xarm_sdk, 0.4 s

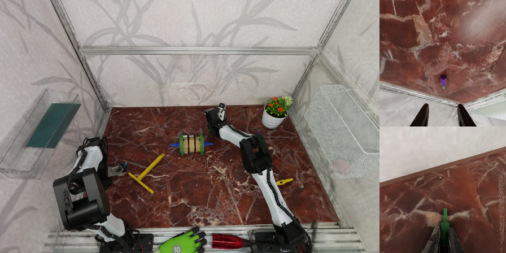R 632 -129 16, 79 -31 -53, -37 -93 0, 10. L 208 439 67, -19 26 -95, -81 -59 0, 35. Camera -124 66 885, 63 -1 -78, -1 -100 1
right.set_servo_cartesian([632.0, -128.5, 16.1, -179.9, -58.0, -21.5])
right.set_gripper_position(89)
left.set_servo_cartesian([208.1, 439.1, 66.6, -179.9, 18.5, -53.6])
left.set_gripper_position(318)

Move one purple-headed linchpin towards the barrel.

right.set_servo_cartesian([632.1, -128.5, 16.1, -179.9, -58.0, -21.5])
right.set_gripper_position(21)
left.set_servo_cartesian([206.0, 444.6, 63.7, -180.1, 19.8, -54.7])
left.set_gripper_position(320)
